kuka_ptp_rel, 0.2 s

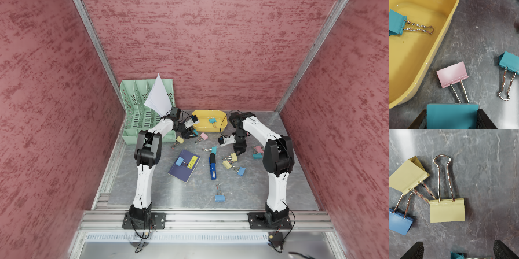R joints 17 121 102 -78 0 -71, 363 -189 76, -11 -5 -99, 99 -3 -11, 73. L joints -13 133 105 -36 45 46, 486 63 67, 13 -76 -64, -95 -27 12, 49. Camera -118 71 886, 61 -1 -79, 0 -100 1

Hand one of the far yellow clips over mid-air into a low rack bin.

R: PTP_REL {A1 -0.06, A2 0.00, A3 -1.01, A4 0.99, A5 -0.21, A6 -0.50}
L: GRIP(35.3)
